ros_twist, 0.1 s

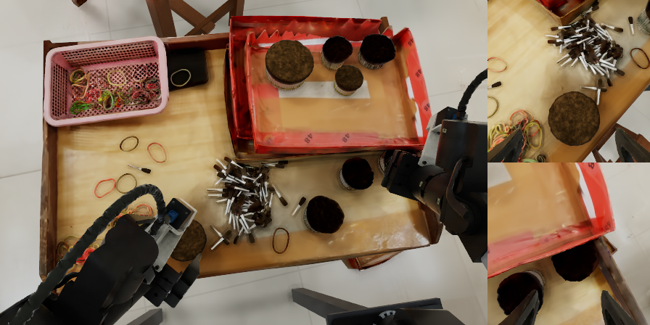R 266 -333 90, 44 -20 -88, -42 -91 0, 63. L 194 80 95, 42 -41 -81, -70 -71 0, 92. Camera 151 4 655, 27 -9 -96, -13 -99 6

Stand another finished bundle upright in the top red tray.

right_twist: {linear: {x: -0.007, y: 0.001, z: -0.016}, angular: {x: 0.00, y: 0.00, z: 0.00}}
right_gripper: {position: 0.062}
left_twist: {linear: {x: -0.019, y: 0.013, z: -0.001}, angular: {x: 0.01, y: 0.00, z: -0.03}}
left_gripper: {position: 0.093}
